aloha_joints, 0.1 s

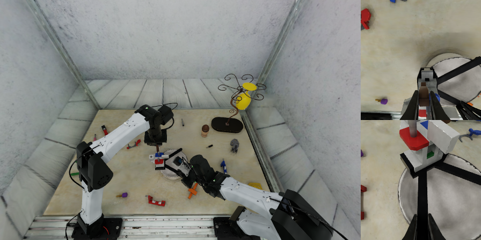R joints 43 71 26 5 -14 -11, 215 -50 86, 38 67 -63, 87 -49 0, 15. L joints -38 120 118 -85 -5 -41, 331 59 162, 10 3 -99, 5 -100 -2, 12. Camera -55 -55 792, 66 -1 -75, -1 -100 0
[-0.665, 2.095, 2.059, -1.480, -0.082, -0.719, 0.12, 0.745, 1.243, 0.447, 0.090, -0.243, -0.196, 0.15]

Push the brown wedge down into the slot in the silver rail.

[-0.674, 2.067, 2.012, -1.429, -0.074, -0.732, 0.00, 0.745, 1.243, 0.447, 0.090, -0.243, -0.196, 0.00]
